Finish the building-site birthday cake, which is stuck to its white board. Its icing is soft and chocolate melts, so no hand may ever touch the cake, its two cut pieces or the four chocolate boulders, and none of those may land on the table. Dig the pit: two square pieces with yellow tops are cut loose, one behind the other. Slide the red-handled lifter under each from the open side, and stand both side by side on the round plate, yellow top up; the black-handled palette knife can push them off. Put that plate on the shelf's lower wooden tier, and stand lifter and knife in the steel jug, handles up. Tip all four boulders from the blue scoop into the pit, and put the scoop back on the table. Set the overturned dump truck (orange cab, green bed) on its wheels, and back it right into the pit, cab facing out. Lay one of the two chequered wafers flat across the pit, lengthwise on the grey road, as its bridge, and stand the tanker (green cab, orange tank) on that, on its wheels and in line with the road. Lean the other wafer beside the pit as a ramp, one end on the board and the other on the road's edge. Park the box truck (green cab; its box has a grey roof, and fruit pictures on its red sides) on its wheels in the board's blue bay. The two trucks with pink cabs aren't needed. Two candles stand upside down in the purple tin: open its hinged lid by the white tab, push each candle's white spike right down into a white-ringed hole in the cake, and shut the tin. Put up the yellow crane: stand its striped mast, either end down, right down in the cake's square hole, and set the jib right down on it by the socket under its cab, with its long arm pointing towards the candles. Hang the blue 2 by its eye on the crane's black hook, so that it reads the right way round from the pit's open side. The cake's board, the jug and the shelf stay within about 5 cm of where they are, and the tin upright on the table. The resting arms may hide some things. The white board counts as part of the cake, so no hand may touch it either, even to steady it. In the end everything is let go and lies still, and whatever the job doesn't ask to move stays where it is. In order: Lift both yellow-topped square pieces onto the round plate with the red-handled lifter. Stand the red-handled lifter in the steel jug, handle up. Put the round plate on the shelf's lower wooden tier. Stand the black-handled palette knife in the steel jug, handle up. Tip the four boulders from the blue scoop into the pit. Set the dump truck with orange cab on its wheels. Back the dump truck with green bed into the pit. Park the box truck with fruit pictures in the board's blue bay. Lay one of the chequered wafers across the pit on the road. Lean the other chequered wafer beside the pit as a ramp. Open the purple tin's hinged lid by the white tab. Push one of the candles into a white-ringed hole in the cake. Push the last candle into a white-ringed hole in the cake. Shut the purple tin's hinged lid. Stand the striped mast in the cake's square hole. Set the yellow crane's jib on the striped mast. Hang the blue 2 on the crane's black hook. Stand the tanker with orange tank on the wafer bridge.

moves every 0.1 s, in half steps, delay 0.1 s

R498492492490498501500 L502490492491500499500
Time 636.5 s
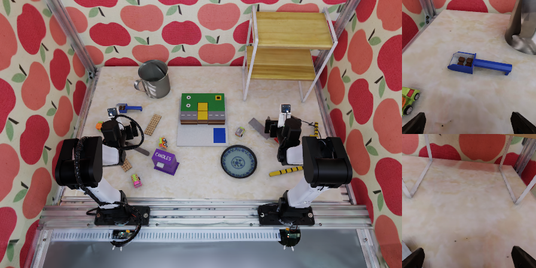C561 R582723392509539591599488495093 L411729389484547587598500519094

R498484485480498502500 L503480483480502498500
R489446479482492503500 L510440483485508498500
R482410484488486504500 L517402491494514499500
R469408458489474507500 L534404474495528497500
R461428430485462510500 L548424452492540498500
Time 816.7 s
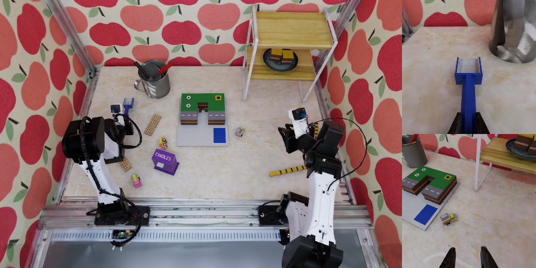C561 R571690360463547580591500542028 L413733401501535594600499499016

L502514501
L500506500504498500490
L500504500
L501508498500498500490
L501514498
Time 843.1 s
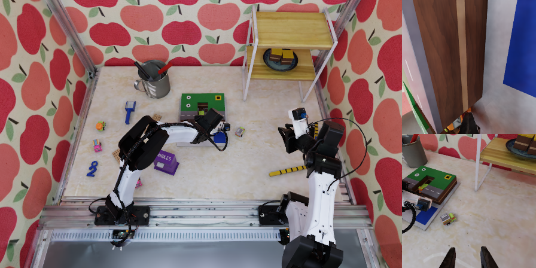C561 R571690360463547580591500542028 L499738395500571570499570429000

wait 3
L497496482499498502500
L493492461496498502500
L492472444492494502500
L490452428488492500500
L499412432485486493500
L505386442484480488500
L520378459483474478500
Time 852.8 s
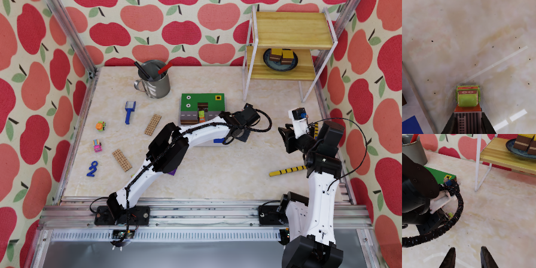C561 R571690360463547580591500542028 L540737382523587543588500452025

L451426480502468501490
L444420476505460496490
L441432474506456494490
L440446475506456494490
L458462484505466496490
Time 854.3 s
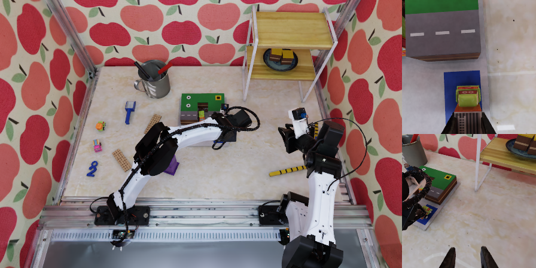C561 R571690360463547580591500542028 L520732377501588548600501495025

L487474506504492498490
L490472505504496498490
L492472505
L492472505
L492472505
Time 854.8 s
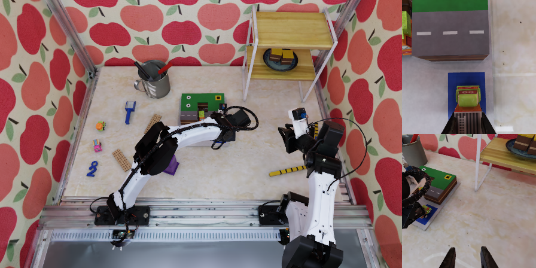C561 R571690360463547580591500542028 L519732377500588548600501498025

L493476503
L495484501
L494496499
L495506497
L497506498
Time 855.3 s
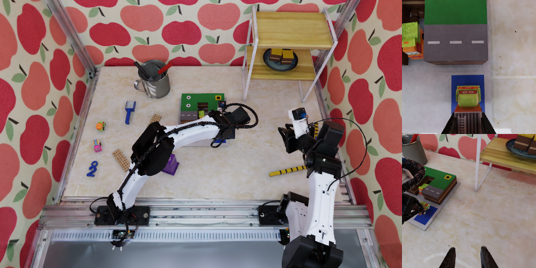C561 R571690360463547580591500542028 L519728378501587550600500499025

L498506499
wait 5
L503512499
L504520500
L506526501
L509528501502500497490
L511528502
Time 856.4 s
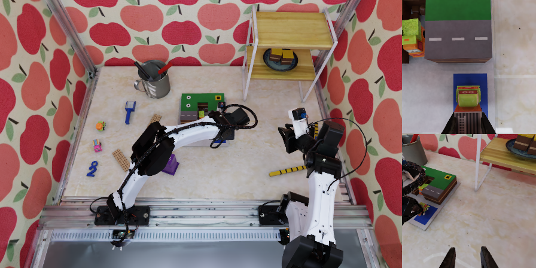C561 R571690360463547580591500542028 L518729378500587549600500499025

L509530501
L510526503501500498490
L509528501
L507526500
L507524500
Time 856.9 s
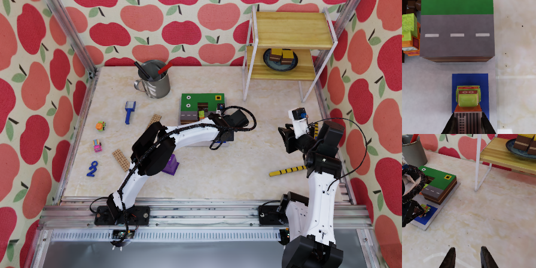C561 R571690360463547580591500542028 L518732377501587550600500499025

L507522500
L509522501
L507522500
L507522500
L505522499
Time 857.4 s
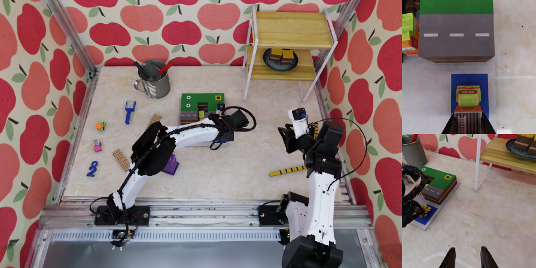C561 R571690360463547580591500542028 L518732378501587550600499499025

L504518498
L503510499
hold
hold
hold
L500500500500500500518
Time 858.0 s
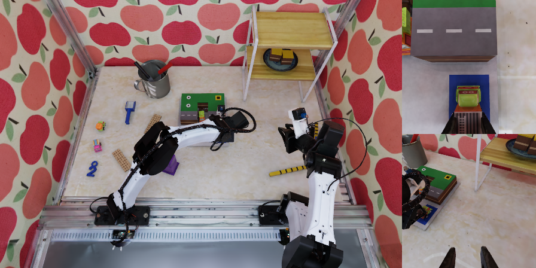C561 R571690360463547580591500542028 L518735378500587550600500499025

L500500500500500500518
L500500500500500500513
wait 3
L495480492498500503500
L489460484497498505500
L488434477
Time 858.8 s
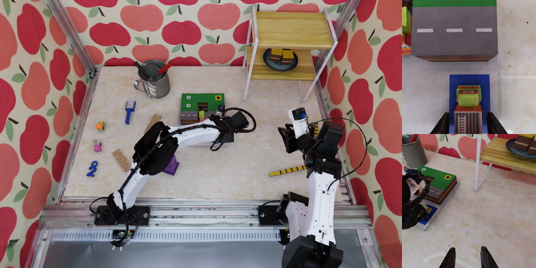C561 R571690360463547580591500542028 L518735378500587549600500499042

L495410474
L500392472502504497500
L502378473504508493500
L485380491507512488500
L470390507510516483500
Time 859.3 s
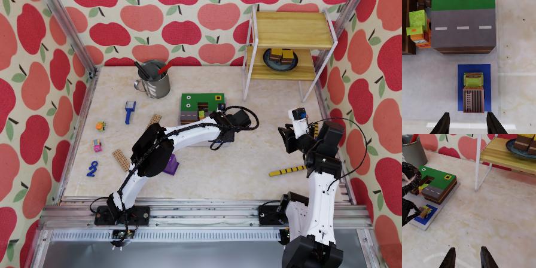C561 R571690360463547580591500542028 L517726374498588548600503499042

L442424514508520486500
L424456522504522489500
L427476524503522490500
L435482522503524490529
L443478517503526490529
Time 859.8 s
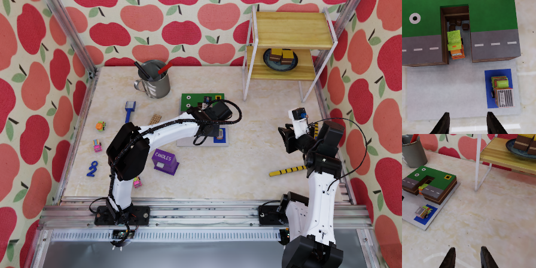C561 R571690360463547580591500542028 L502719377502587549600502492049

L441474516504526489515
L467468513507522488500
L464470513507522488500
L458476515506524490500
L441482513503524490500
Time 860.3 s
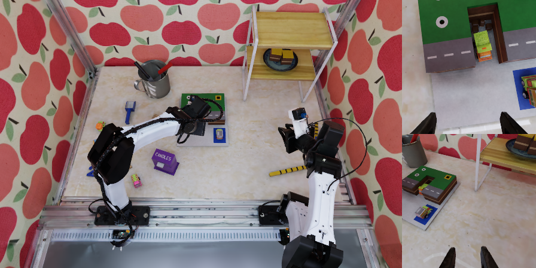C561 R571690360463547580591500542028 L488721379506587549599502484070

L458476515506520490500
L464474513506522490500
L461476514507524488500
L443480513506524490500
L457476514508518491500
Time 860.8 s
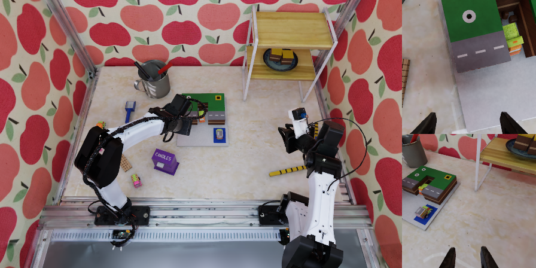C561 R571690360463547580591500542028 L474723382509588546597502477070

L464476513508520491500
L462480512508522491500
L442486512505522491500
L453482512507518492500
L460478516508520491500
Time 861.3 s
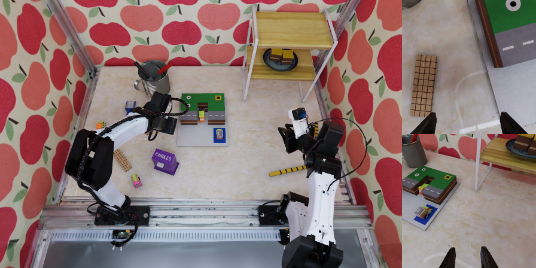C561 R571690360463547580591500542028 L461725384510589545596502474070

L464476518511522490500
L458476519511520490500
L459476517511518490500
L476472513511518490500
L487474511511516490500
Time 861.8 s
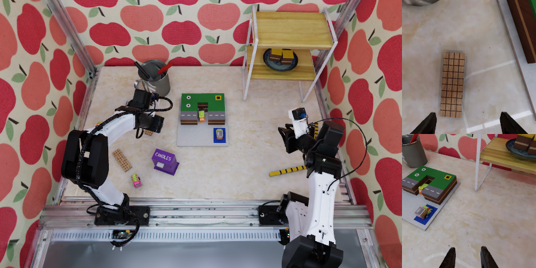C561 R571690360463547580591500542028 L447726387512589543595502470070

L492474509510514492500
L495476509510512492500
L497476510510510492500
L497476510510508492500
L497478510510508492500
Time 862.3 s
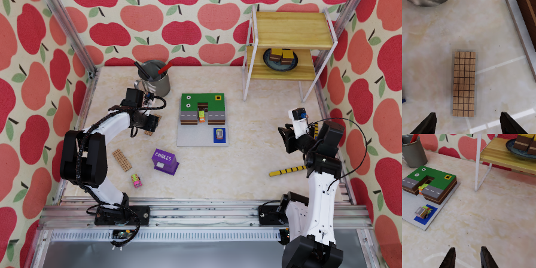C561 R571690360463547580591500542028 L442726388513589543595502467070

L497478510510508492500
L502478508510508492500
L508478507510508492500
L512478507510508492500
L513478506510508492500
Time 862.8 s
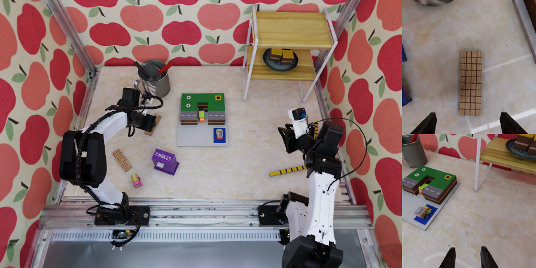C561 R571690360463547580591500542028 L440726388513589544595502467070

L513478506508508491500
L513480506508508491500
L509480505507506492500
L507482504508504495500
L505486503507502497500
